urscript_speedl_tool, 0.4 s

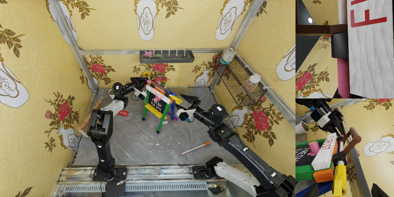R 166 511 417, -72 -3 69, 27 -93 24, 68. L -15 516 597, 91 -27 32, 19 94 27, 16. Camera 889, -1 76 65, 100 1 0

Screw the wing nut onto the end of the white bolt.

speedl(in_tool([-0.001, 0.000, -0.001, -0.01, 0.00, 0.01]), a=5) # right
rq_move(68) # right
speedl(in_tool([0.000, 0.000, 0.000, 0.00, 0.00, 0.00]), a=5) # left
rq_move(216) # left
